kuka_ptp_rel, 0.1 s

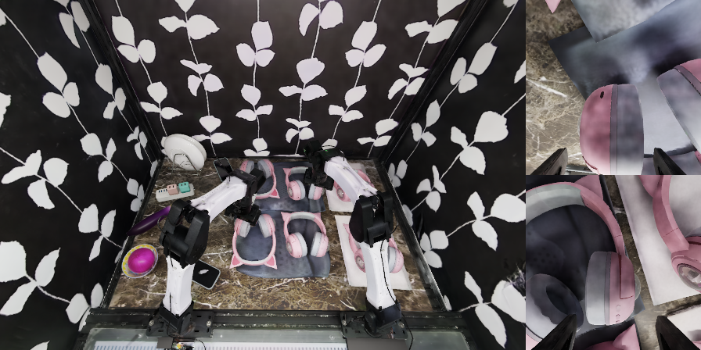R joints 19 133 123 -67 15 35, 491 -186 112, 29 -17 -94, -33 -94 7, 69. L joints -30 117 95 -70 -4 -11, 330 126 90, -1 8 -100, -34 -94 -7, 78. Camera -109 58 897, 64 -1 -77, 0 -100 2

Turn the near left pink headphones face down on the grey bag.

L: PTP_REL {A1 0.15, A2 0.18, A3 -1.17, A4 1.53, A5 0.05, A6 0.40}
L: GRIP(78.5)
